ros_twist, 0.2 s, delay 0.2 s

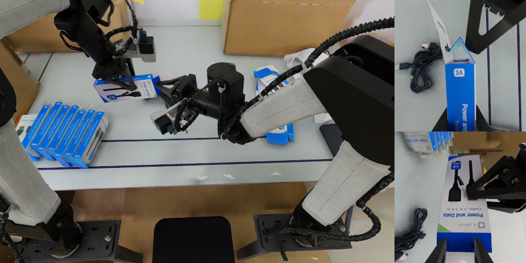R 323 58 145, 51 84 -17, 12 13 98, 31. L 341 135 154, -4 -42 -91, -100 0 4, 22. Camera -75 -8 554, 55 -4 -83, -4 -100 2

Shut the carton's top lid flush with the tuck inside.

right_twist: {linear: {x: -0.002, y: 0.006, z: -0.002}, angular: {x: 0.00, y: 0.00, z: 0.02}}
right_gripper: {position: 0.030}
left_twist: {linear: {x: 0.000, y: 0.000, z: 0.000}, angular: {x: 0.00, y: 0.00, z: 0.00}}
left_gripper: {position: 0.019}
